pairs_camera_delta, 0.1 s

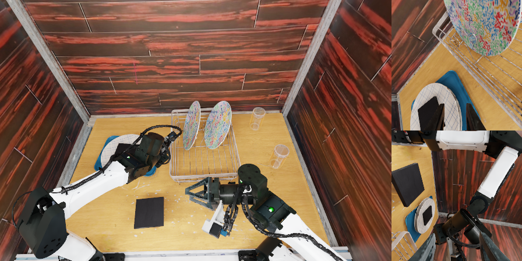R -13 191 619, -98 7 19, -20 -58 -79, 55. L -146 68 863, 12 -23 97, 68 72 9, 26. Camera 898, -2 -64 -77

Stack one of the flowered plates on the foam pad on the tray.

R: position x=-13 y=+16 z=+27 rotation rx=+0.0 ry=+4.7 rz=+3.3 grip=+1 | L: position x=+25 y=-2 z=-11 rotation rx=-1.7 ry=-2.3 rz=-9.6 grip=-1
